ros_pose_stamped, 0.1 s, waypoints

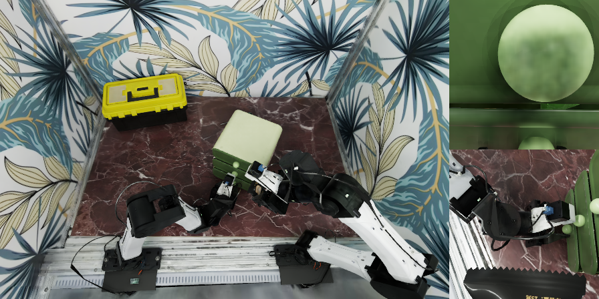R 133 -124 296, 26 59 -76, 90 -44 -4, 41. L 266 -53 36, 84 -39 -37, -43 -90 -3, 44. Camera -111 -10 962, 50 -2 -86, -3 -100 1
right_pose: {position: {x: 0.1332, y: -0.1236, z: 0.2960}, orientation: {x: -0.801, y: -0.490, z: -0.282, w: 0.195}}
right_gripper: {position: 0.0406}
left_pose: {position: {x: 0.2660, y: -0.0528, z: 0.0360}, orientation: {x: 0.805, y: -0.193, z: 0.550, w: 0.114}}
left_gripper: {position: 0.0437}

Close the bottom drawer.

right_pose: {position: {x: 0.1384, y: -0.1246, z: 0.3036}, orientation: {x: -0.796, y: -0.488, z: -0.305, w: 0.188}}
right_gripper: {position: 0.0386}
left_pose: {position: {x: 0.2735, y: -0.0661, z: 0.0420}, orientation: {x: 0.801, y: -0.192, z: 0.552, w: 0.130}}
left_gripper: {position: 0.0433}
